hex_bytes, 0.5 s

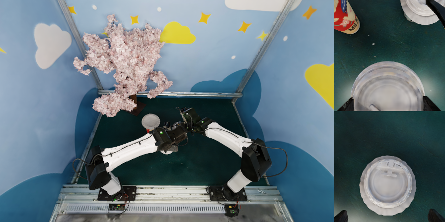R 135 745 481, -21 82 54, 93 1 36, 91. L 21 712 336, 6 91 41, 100 -4 -6, 72. Camera 895, 2 78 63, 100 -3 0

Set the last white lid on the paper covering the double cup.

800800800800800800009D4A4C86537A57FA8EB47B
